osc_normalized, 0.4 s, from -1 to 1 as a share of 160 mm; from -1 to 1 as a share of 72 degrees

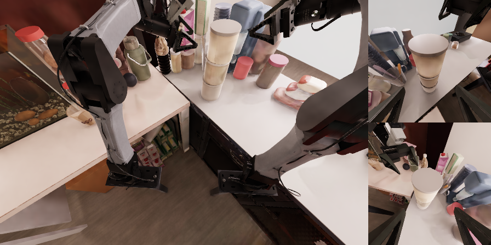R 391 -200 376, 58 65 -49, 79 -59 15, 91. L 436 5 315, 15 -91 -39, -99 -16 0, 92. Camera -75 -1 563, 51 5 -86, 6 -100 -3

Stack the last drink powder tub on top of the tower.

[0.001, 0.000, 0.003, 0.000, 0.000, 0.000, -1.00, 0.001, -0.005, 0.001, -0.001, 0.000, -0.002, -1.00]
